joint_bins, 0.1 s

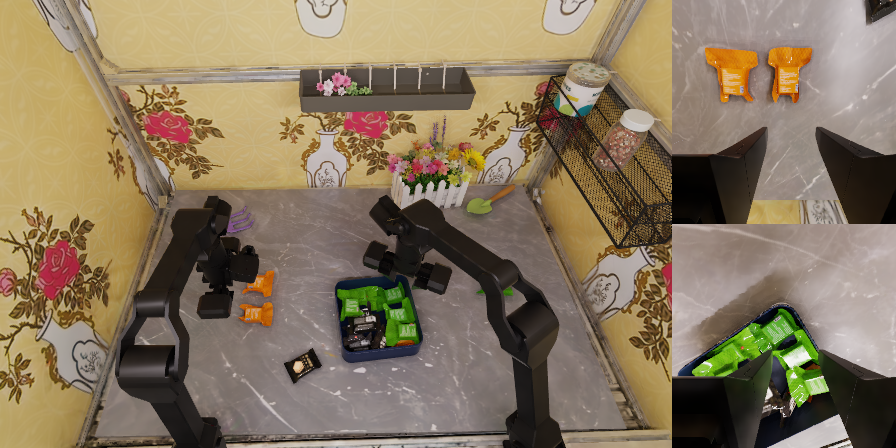R joints 31 118 104 -75 4 58, 348 -106 106, 5 -4 -100, -46 -89 2, 42. L joints -2 102 87 -75 0 88, 324 295 125, 0 0 -100, -100 0 0, 44. Camera -116 53 898, 63 -1 -78, -3 -100 -1

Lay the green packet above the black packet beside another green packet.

138 141 148 121 125 117 130 128 128 128 128 128 128 130
